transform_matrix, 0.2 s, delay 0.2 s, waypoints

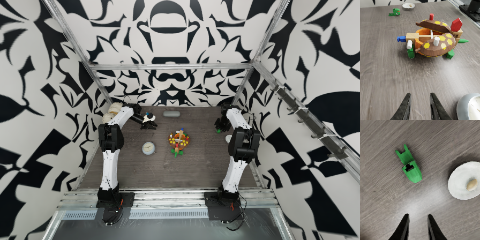R 415 -366 93, 7 -6 -100, -57 -82 1, 24. L 429 118 120, -20 -83 -52, -97 22 1, 24. Camera -54 -57 801, 63 -1 -78, -1 -100 1
right matrix: 0.817 -0.572 0.072 0.415 -0.569 -0.820 -0.058 -0.366 0.092 0.006 -0.996 0.093; gripper: 0.024
left matrix: -0.106 -0.975 -0.196 0.429 -0.506 0.222 -0.833 0.118 0.856 0.011 -0.517 0.120; gripper: 0.024

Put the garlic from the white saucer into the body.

right matrix: 0.763 -0.646 0.024 0.396 -0.646 -0.763 -0.028 -0.413 0.036 0.005 -0.999 0.072; gripper: 0.025
left matrix: -0.109 -0.974 -0.197 0.429 -0.504 0.225 -0.834 0.118 0.857 0.009 -0.516 0.120
